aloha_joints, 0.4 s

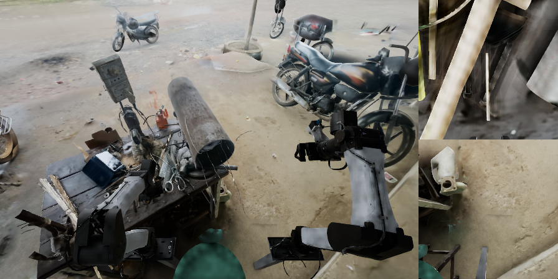R joints -12 77 97 -85 -7 -12, 273 -347 302, 44 3 -90, 3 -100 -2, 95. L joints 1 73 39 -47 -3 -21, 217 323 50, 15 6 -99, 38 -93 0, 19. Camera -124 41 850, 66 1 -75, 0 -100 -2
[0.020, 1.270, 0.680, -0.824, -0.053, -0.367, 0.20, -0.206, 1.339, 1.688, -1.476, -0.115, -0.211, 1.00]

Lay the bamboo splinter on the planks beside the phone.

[0.020, 1.298, 0.634, -0.754, -0.049, -0.371, 0.20, -0.206, 1.339, 1.688, -1.476, -0.115, -0.211, 1.00]
